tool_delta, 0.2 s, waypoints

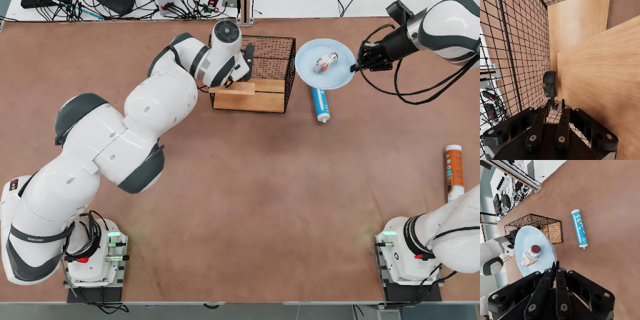R 335 715 555, -53 84 10, 83 54 -15, 4. L -74 933 701, -9 95 31, -11 30 -95, 28. Camera 1038, -1 94 35, 100 1 0

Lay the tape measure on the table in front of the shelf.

R500500500500500500496 L508491510500502501500
